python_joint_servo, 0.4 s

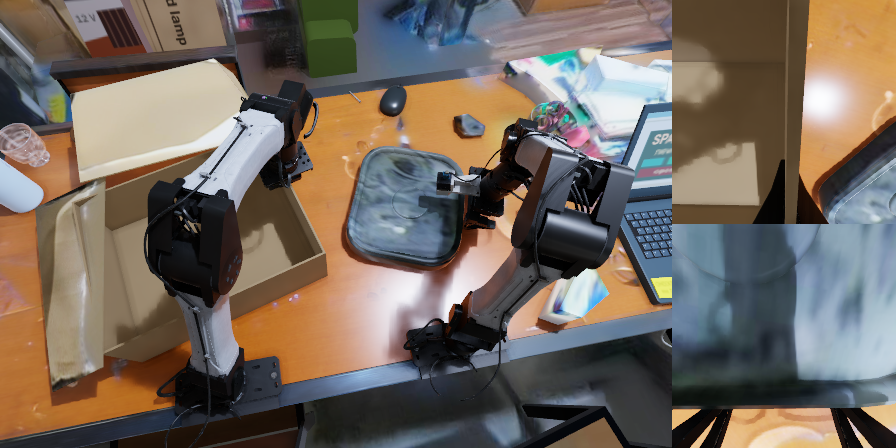R joints -29 102 62 -51 -11 -96, 278 -345 24, 8 17 -98, 92 -38 1, 95. L joints -26 116 98 -66 -7 -42, 379 63 101, 16 6 -99, 27 -96 -1, 4. Camera -60 32 783, 42 -8 -90, -18 -98 0
right.servo_j([-0.498, 1.787, 1.085, -0.885, -0.186, -1.684])
right.gripper.move(0.095)
left.servo_j([-0.462, 2.020, 1.716, -1.155, -0.117, -0.734])
left.gripper.move(0.004)

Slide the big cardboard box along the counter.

right.servo_j([-0.335, 1.838, 1.142, -0.883, -0.248, -1.627])
left.servo_j([-0.373, 1.786, 1.473, -1.146, -0.134, -0.617])
left.gripper.move(0.000)
